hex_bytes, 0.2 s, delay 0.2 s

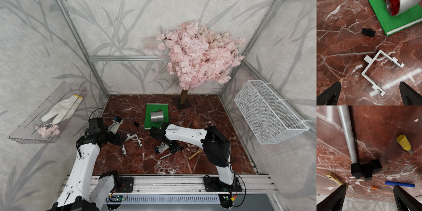R 105 734 270, 38 92 14, -41 3 91, 72. L -246 644 303, 24 82 52, 91 0 -42, 96. Camera 797, 0 77 64, 100 0 0

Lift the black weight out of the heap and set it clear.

80D80882280680A8063C5800800800800800800000
